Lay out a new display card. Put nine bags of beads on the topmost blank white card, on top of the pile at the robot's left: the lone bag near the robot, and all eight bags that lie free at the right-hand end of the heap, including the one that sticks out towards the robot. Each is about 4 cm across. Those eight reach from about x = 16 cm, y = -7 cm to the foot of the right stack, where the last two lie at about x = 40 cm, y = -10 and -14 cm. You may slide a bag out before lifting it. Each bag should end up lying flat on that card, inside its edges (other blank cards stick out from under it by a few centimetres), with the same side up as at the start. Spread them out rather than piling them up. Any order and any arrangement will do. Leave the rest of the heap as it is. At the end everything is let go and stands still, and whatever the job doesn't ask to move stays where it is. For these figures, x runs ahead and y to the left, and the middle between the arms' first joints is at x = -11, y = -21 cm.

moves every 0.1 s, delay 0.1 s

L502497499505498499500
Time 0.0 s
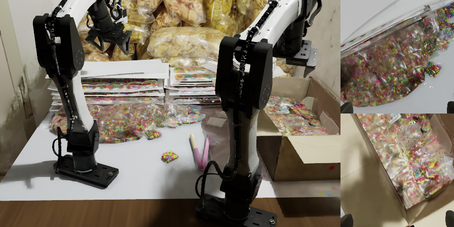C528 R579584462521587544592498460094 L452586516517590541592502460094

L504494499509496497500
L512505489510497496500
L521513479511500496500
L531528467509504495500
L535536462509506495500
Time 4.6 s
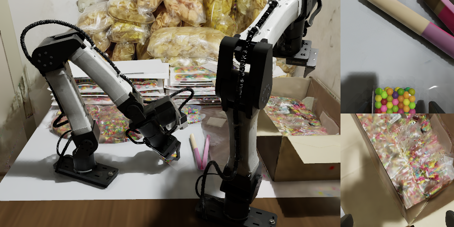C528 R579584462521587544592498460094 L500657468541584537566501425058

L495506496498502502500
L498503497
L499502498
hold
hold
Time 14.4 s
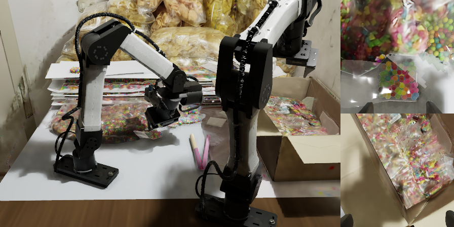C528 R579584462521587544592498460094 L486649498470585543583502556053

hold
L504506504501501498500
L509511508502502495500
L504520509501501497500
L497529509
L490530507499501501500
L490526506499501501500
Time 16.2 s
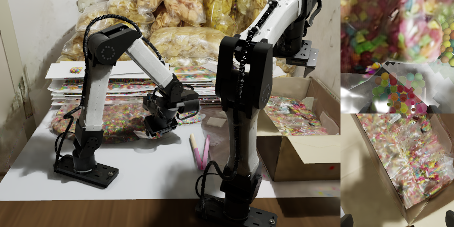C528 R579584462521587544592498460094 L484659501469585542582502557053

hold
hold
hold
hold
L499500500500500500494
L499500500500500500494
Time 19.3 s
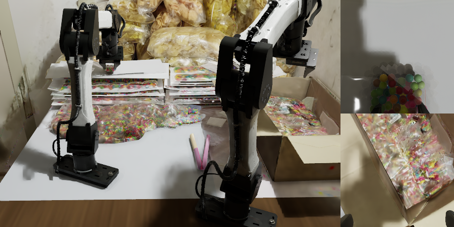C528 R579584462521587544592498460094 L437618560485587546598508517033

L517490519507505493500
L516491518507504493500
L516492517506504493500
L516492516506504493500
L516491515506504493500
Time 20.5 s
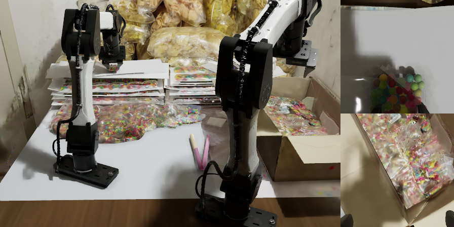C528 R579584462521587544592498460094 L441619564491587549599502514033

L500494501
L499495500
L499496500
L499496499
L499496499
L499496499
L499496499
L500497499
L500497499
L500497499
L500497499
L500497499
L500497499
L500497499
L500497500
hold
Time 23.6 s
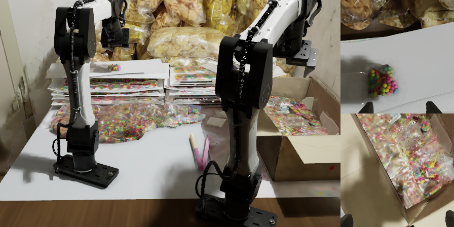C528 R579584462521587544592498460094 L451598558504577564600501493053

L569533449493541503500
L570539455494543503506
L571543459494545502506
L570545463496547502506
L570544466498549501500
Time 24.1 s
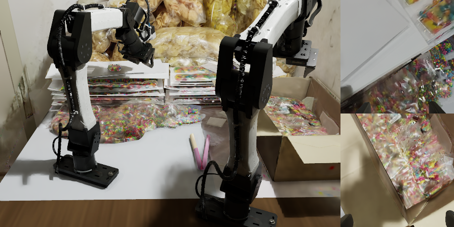C528 R579584462521587544592498460094 L477607539530581551584504445059

L567549473498549502500
L564557479497550503500
L560568485496548503500
L558568489496546502500
L555565495497540501500
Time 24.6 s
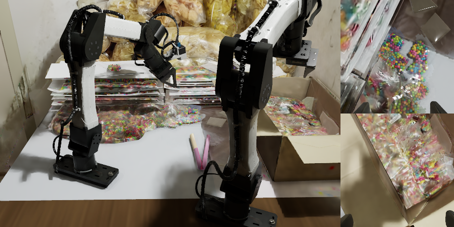C528 R579584462521587544592498460094 L499620532548583530546506411061

L554561499498534499500
L541556496497526499500
L528555491494519501500
L516541490494513501500
L510530492494509500500
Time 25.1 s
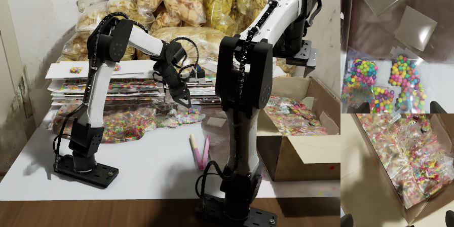C528 R579584462521587544592498460094 L517643532551586509509505401061

L506521492494506499500
L505518492494505499500
L503520491494505499500
L503520490493505499500
L502521490493504500500
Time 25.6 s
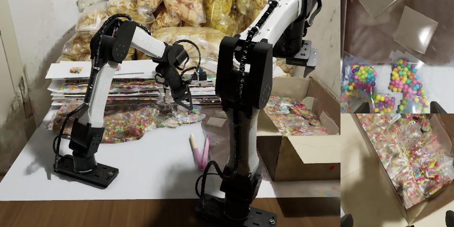C528 R579584462521587544592498460094 L518644532551585509507506400061

L502521489493504500500
L501519491494503500500
L501512493495503500500
L500506495497502500500
L499503496
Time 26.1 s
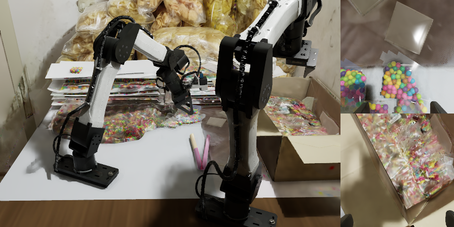C528 R579584462521587544592498460094 L519649530552585503503501400061

L498501498
L498501499
L498501499
L498501499
L498501499
L498501499
L498501499
L498501499
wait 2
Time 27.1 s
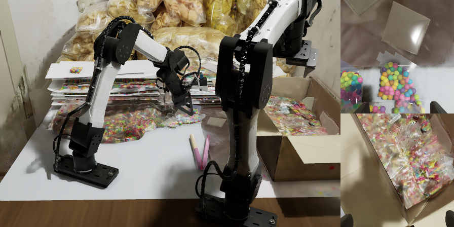C528 R579584462521587544592498460094 L519649530552585501502500400061

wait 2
L503503504502499499506
L507507508503499498506
L509518506
L512528504502500499500
L511528501501500500500
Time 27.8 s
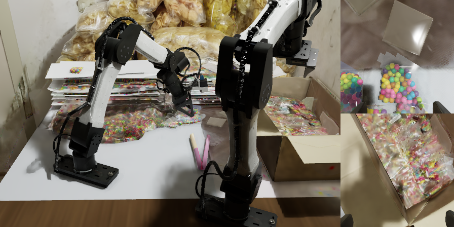C528 R579584462521587544592498460094 L520651530552585501502500400066

L509525498500500500500
L505517499
L503511500
L502507501
L502506501
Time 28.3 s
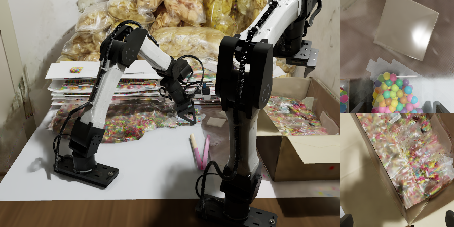C528 R579584462521587544592498460094 L522658529552585500501500400066

L502505501
L502505500
L502506500
L501505500
L501504501
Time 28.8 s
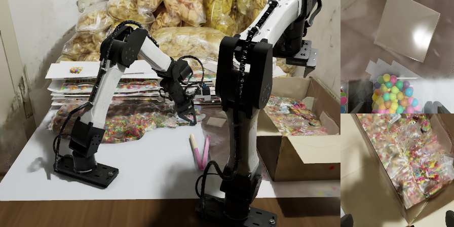C528 R579584462521587544592498460094 L523659529553585501501500400066

L500502501
hold
hold
hold
hold
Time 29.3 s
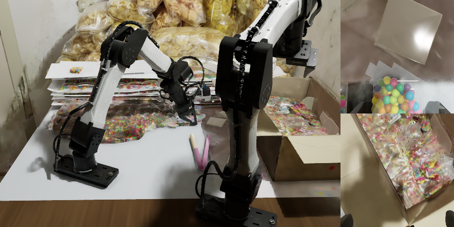C528 R579584462521587544592498460094 L523659530553585501502500400066

hold
hold
L498501500
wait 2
L498501500499500502494
L498501500499500502494
L499501499499500501488
L500500499499501501488
L502486500499498499488
L504472501499494497488
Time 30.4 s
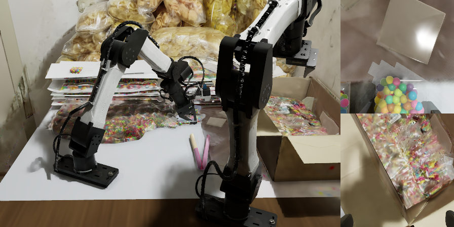C528 R579584462521587544592498460094 L523659530553585502502501400050

L507461504501492494488
L509451507503491492488
L496444508505488492488
L482441508506485491494
L453443501504480493494
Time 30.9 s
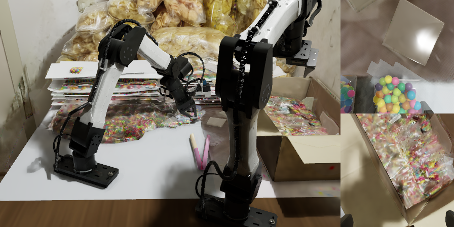C528 R579584462521587544592498460094 L522654529553585505511499401040

L433448497502476495494
L420448499502471496504
L418446498502470497500
L421444496502470497500
L423444496502471498500
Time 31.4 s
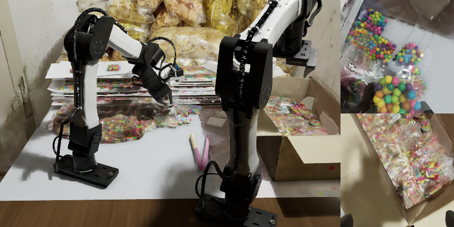C528 R579584462521587544592498460094 L495638526550584521542498409040

L426448502500471499500
L428452506498471500500
L430450518498471500500
L433439530502470500500
L432437542506470500500
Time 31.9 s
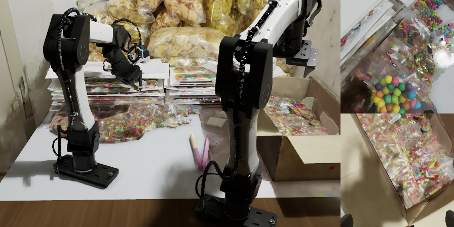C528 R579584462521587544592498460094 L465622531537586536573496432040

L432447547505470501500
L429467551502470501500
L427477554501470501500
L427484556503471500500
L426487558505471501500
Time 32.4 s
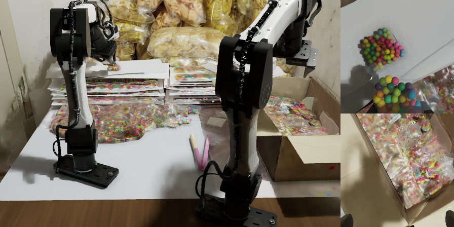C528 R579584462521587544592498460094 L437608552518585549594499465040

L432493554506475501500
L437497551507478501500
L453501537506485501500
L465502527506490501500
L479498519506494502500
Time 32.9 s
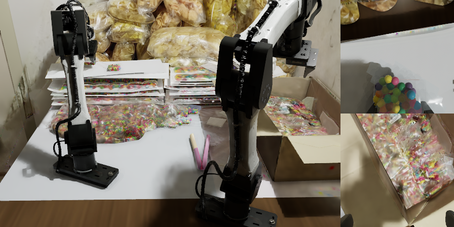C528 R579584462521587544592498460094 L415616569505587548600499492040

L487494517507497502500
L490489517508498502500
L490489516507498502500
L491490515507498502500
L491490514506498502500
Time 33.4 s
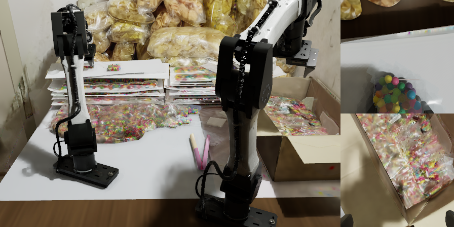C528 R579584462521587544592498460094 L413619570504588547600499494040

L492490512506498501500
L492490512506498501500
L492490511506498501500
L492490510506498501500
L492490510506498501500
L493490510506498501500
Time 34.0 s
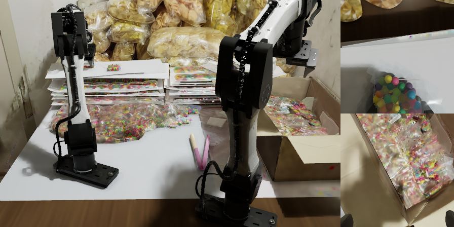C528 R579584462521587544592498460094 L412619571504588547600499494040

L493491508505499501500
L495491506504499501500
L497492503503500501500
L500494502
L501497500
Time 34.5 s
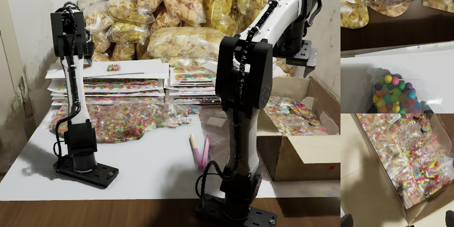C528 R579584462521587544592498460094 L410618574502586551600500496040

L501497499
L501498499
L501498499
L501498499
L501498499
L501498499
L501498499
L501498499
L501498499
L501498499
L501500499500500500521
L501502499500500500521
L500501499500500500514
hold
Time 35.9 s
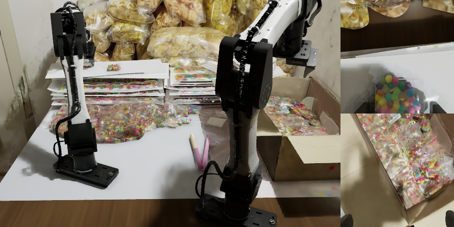C528 R579584462521587544592498460094 L410618574502586551600500496060

L501487495502499500500
L502473492504497500500
L501463491506496500500
L501456490508495501500
L513461483506495500500
L525469477504495500500
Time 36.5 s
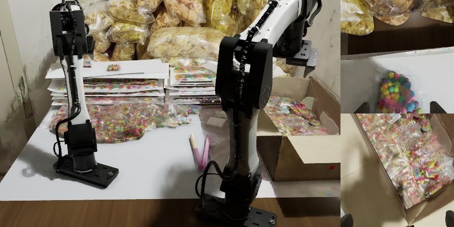C528 R579584462521587544592498460094 L410609573500582557600502498060

L544484463500497499500
L561498453496499498500
L570507450495500498500
L569509451496499498500
L568514453496498498500
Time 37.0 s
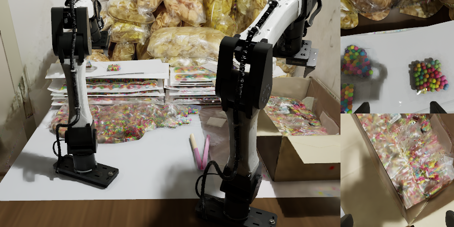C528 R579584462521587544592498460094 L431602558501582558600502496060

L567516456497498498500
L568526462496499499500
L569535465496500499500
L569539468496501499495
L569539469497502499495
